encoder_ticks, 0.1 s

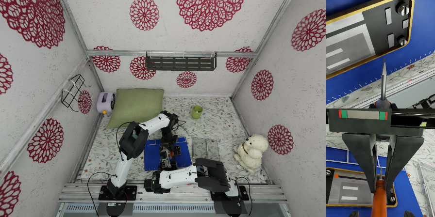R joints 88 123 80 -73 66 94, 168 12 88, 91 -22 -34, -8 -92 39, 42. L joints -40 124 98 -78 32 -24, 217 2 73, -49 -27 -83, -12 -92 38, 13. Camera -132 71 868, 66 -1 -75, 0 -100 2
3044,3448,2963,1214,2804,3117,42,1592,3464,3166,1156,2414,1780,13

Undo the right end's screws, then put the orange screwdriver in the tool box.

3030,3455,2970,1221,2805,3118,42,1592,3464,3166,1156,2414,1780,0
